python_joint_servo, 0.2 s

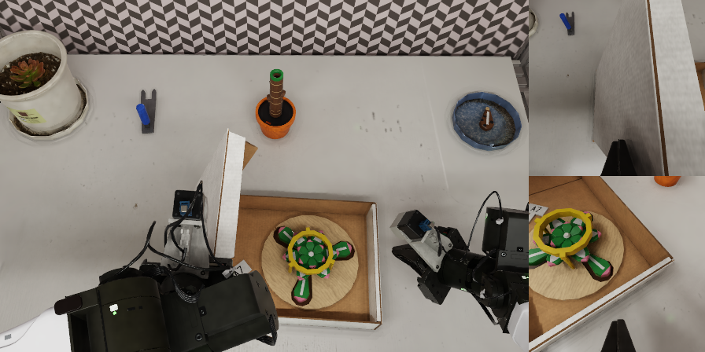R joints -6 64 29 -23 -40 -50, 255 -224 83, 45 59 -66, 81 -58 4, 0. L joints -72 79 82 -76 -41 -62, 188 82 254, 68 -2 -73, -6 -100 -3, 0. Camera -1 -5 851, 46 1 -89, 1 -100 0
right.servo_j([-0.108, 1.123, 0.504, -0.410, -0.696, -0.879])
right.gripper.move(0.000)
left.servo_j([-1.264, 1.376, 1.428, -1.332, -0.709, -1.090])
left.gripper.move(0.000)

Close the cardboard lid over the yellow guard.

right.servo_j([-0.098, 1.134, 0.483, -0.421, -0.703, -0.881])
left.servo_j([-1.297, 1.495, 1.509, -1.299, -0.801, -1.147])
